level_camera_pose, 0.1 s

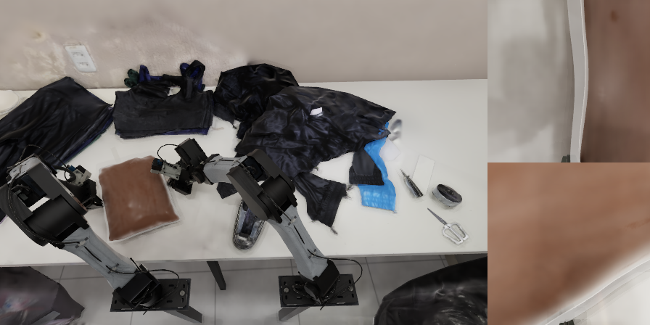R -259 851 459, -73 68 7, 9 0 100, 0. L -455 818 370, 37 92 13, 83 -40 38, 0. Camera 865, -1 84 54, 100 1 0
R435713365427568507509500600000 L386704343537592513583460538000

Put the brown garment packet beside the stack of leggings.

R420710362424565505507500600000 L374705343539591515584458534000
